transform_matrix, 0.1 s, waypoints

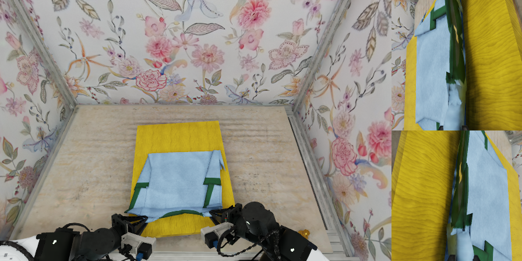R 135 -121 145, 49 72 -48, 62 10 78, 12. L 113 92 151, 62 -64 -46, -57 4 -82, 12. Camera -133 -64 877, 64 0 -77, 0 -100 0
right matrix: -0.610 0.622 0.490 0.135 0.683 0.099 0.724 -0.121 0.402 0.777 -0.485 0.145; gripper: 0.012
left matrix: -0.542 -0.571 0.617 0.113 -0.769 0.041 -0.638 0.092 0.339 -0.820 -0.461 0.151; gripper: 0.012

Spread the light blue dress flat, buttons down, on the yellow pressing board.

right matrix: -0.640 0.568 0.517 0.123 0.664 0.070 0.745 -0.122 0.387 0.820 -0.422 0.142; gripper: 0.008
left matrix: -0.523 -0.567 0.636 0.103 -0.762 -0.023 -0.648 0.093 0.382 -0.823 -0.419 0.143; gripper: 0.009
